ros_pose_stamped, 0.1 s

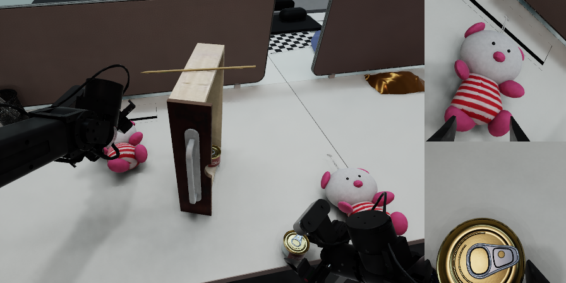R 206 -187 25, 59 44 -68, 59 -81 -1, 70. L 479 200 160, 74 16 -66, 51 -77 39, 39. Camera -38 35 598, 72 -11 -69, -15 -99 0
right_pose: {position: {x: 0.2059, y: -0.1870, z: 0.0249}, orientation: {x: -0.871, y: -0.284, z: -0.381, w: 0.127}}
right_gripper: {position: 0.0698}
left_pose: {position: {x: 0.4792, y: 0.2004, z: 0.1595}, orientation: {x: 0.846, y: 0.335, z: 0.410, w: 0.066}}
left_gripper: {position: 0.0394}

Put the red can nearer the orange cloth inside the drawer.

right_pose: {position: {x: 0.2150, y: -0.1843, z: 0.0248}, orientation: {x: -0.867, y: -0.277, z: -0.396, w: 0.124}}
right_gripper: {position: 0.0702}
left_pose: {position: {x: 0.4812, y: 0.2108, z: 0.1452}, orientation: {x: 0.826, y: 0.401, z: 0.391, w: 0.059}}
left_gripper: {position: 0.0404}
